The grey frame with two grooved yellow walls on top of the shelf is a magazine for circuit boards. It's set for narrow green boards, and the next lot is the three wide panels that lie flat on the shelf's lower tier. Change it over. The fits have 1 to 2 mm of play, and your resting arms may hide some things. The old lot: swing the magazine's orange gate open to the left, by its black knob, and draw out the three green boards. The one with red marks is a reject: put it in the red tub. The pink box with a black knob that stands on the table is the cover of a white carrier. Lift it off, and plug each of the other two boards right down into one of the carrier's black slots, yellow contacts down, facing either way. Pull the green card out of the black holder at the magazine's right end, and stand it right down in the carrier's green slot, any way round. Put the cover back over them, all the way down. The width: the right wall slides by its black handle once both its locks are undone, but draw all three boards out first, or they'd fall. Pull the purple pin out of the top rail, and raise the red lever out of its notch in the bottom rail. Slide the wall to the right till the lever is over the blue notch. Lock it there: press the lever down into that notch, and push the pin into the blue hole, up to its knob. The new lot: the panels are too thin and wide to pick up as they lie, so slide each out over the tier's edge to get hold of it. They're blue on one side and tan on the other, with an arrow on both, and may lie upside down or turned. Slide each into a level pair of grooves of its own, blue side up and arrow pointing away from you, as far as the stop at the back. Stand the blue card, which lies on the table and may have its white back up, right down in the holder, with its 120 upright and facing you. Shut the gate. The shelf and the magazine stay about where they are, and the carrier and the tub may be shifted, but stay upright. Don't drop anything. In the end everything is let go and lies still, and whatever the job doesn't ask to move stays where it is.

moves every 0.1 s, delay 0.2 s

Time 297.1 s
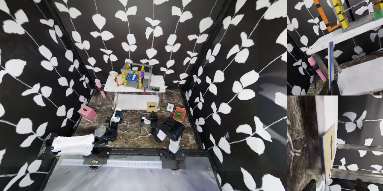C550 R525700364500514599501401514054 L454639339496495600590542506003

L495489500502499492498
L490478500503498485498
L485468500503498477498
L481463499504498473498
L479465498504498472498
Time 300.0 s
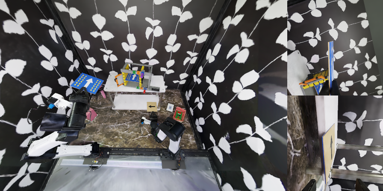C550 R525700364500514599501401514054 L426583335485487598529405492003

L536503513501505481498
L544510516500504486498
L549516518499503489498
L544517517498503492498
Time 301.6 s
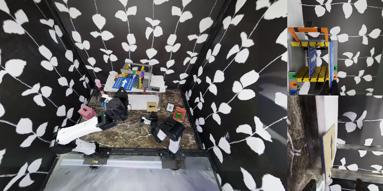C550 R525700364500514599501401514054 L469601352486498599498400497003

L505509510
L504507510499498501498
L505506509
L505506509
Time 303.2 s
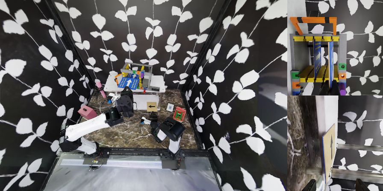C550 R525700364500514599501401514055 L475606358485499599499400499003

hold
hold
hold
hold
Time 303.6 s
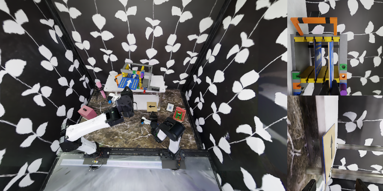C550 R525700364500514599501401514055 L475606358485500599499400499003

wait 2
R500500504 L501501505
R500500508 L501501509
R500500508 L501501509
R497499509 L502500509
R496498510 L503498508
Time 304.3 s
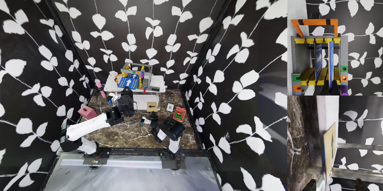C550 R526701364501514599500401514055 L474607360483500599500400500003

R496498510 L503498509500503499498
R496498510 L503498509500503499498
R496498510 L504499510501503499498
R496498511 L504500510501503498498
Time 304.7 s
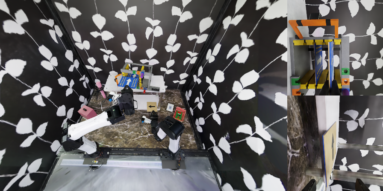C550 R527702367501515599501401515055 L474607362482500598501400500003

R496498508 L504500507501503498498
R496498506 L504498504501503497498
R496498503 L504497502501502497498
R496497503 L503497501501502497498
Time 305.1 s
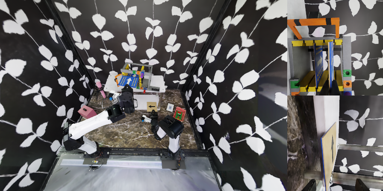C550 R527702369501515599501401515055 L474607365483500599502400501003

R497496503 L502497501501502497498
R497496503 L502498501501502497498
R497497503 L501498501501501497498
R498498502
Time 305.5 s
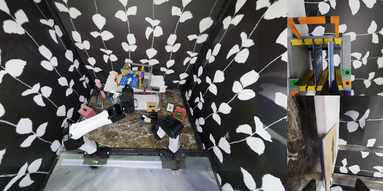C550 R526702369500515599501401515055 L475607365484500599502400500003

hold
hold
hold
hold
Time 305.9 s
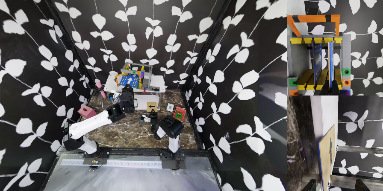C550 R526701370500514599501401514055 L475607365485500599500400500003

hold
R500501505 L501499500
R500501509 L501499501500501500498
R500502513
R499502513
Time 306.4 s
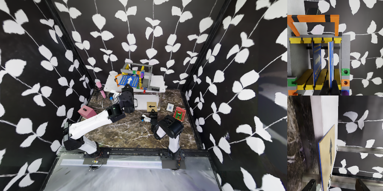C550 R526701370500514599501401514055 L475607365485500599499400500003

R499503513
R498502513
R498502509
R498501504
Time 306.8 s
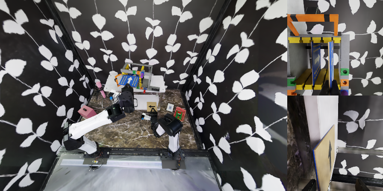C550 R526702375501514599501401514055 L475606365486500599499400499003

R498501500500499499460
R499501499500500499460
R499501499500500500465
R499500499500500500484
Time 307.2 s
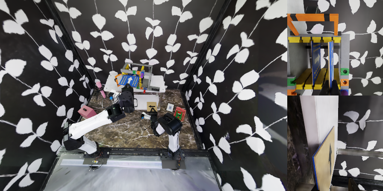C550 R526702377500514599500401514026 L475606365486500599499400499003

hold
hold
hold
hold
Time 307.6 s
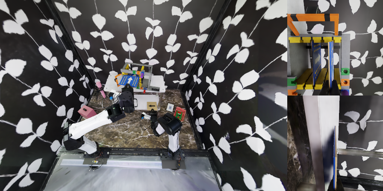C550 R526702377500514599500401514003 L475607365486500599500400500003

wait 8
R501495500
R501491499
R501486492
R500482484
R501482474
R500484467
R502487466
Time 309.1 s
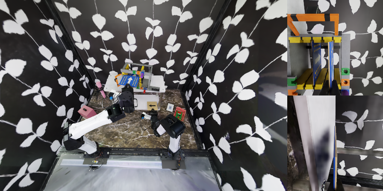C550 R526698374500514599500401514003 L475607365486500599500400500003

R504489471
R506491476499503501498
R507496485499504501498
R506498487499503500498
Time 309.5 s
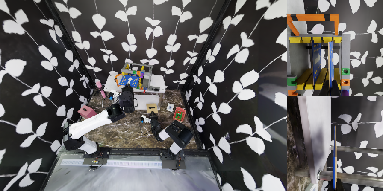C550 R524693364497513599499401513003 L475607365486500599500400500003

R505499488498503500498
R504497487
R503495488
R504498489
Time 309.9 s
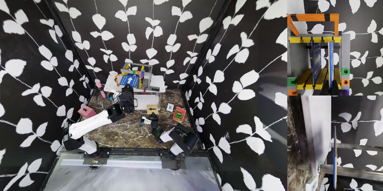C550 R525692360499514599499401514003 L475607365486500599500400500003

R504500489
R504499489
R503498492
R503499494
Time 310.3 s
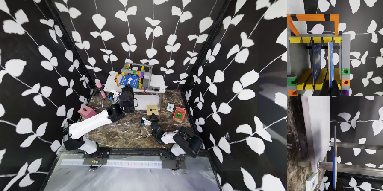C550 R525690357499514599499401514003 L475607365486500599500400500003

R504501496
R503500497
R503499498
R502498498
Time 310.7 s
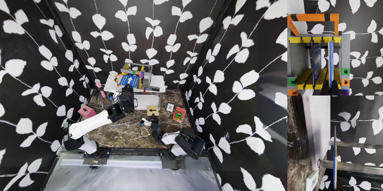C550 R525690356500515599499401515003 L475607365486500599500400500003

R502499498
hold
hold
hold
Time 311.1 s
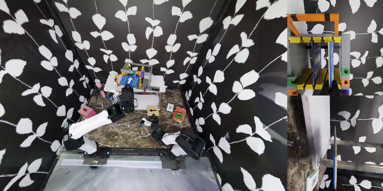C550 R526690355500515599500401515003 L475607365486500599500400500003

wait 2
L501500502
L501500505
L501500504
L501500503
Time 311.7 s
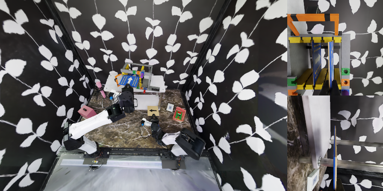C550 R526690355501515599500401515003 L475607366486500599500400500003

hold
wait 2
L501499501
L501499502
L501499504
